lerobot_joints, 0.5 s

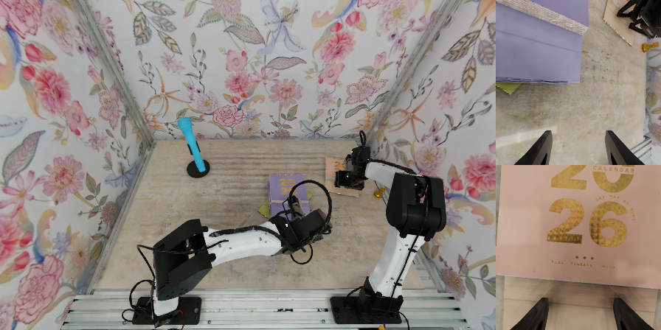R joints -9 121 82 -30 0 1, 467 -373 19, 36 -5 -93, -17 -99 -1, 61. L joints -68 110 80 -21 -14 -74, 220 -149 115, 45 -48 -75, 4 -83 55, 50. Camera -61 60 798, 64 0 -77, 0 -100 0
{"right_j1.pos": -8.6, "right_j2.pos": 120.6, "right_j3.pos": 81.9, "right_j4.pos": -29.6, "right_j5.pos": 0.0, "right_j6.pos": 1.1, "right_grip.pos": 66, "left_j1.pos": -68.4, "left_j2.pos": 110.1, "left_j3.pos": 79.5, "left_j4.pos": -20.5, "left_j5.pos": -14.2, "left_j6.pos": -74.1, "left_grip.pos": 54}

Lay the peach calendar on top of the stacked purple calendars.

{"right_j1.pos": -8.6, "right_j2.pos": 121.9, "right_j3.pos": 92.2, "right_j4.pos": -32.4, "right_j5.pos": 1.8, "right_j6.pos": 3.1, "right_grip.pos": 65, "left_j1.pos": -68.4, "left_j2.pos": 110.1, "left_j3.pos": 79.5, "left_j4.pos": -20.5, "left_j5.pos": -14.1, "left_j6.pos": -74.1, "left_grip.pos": 53}
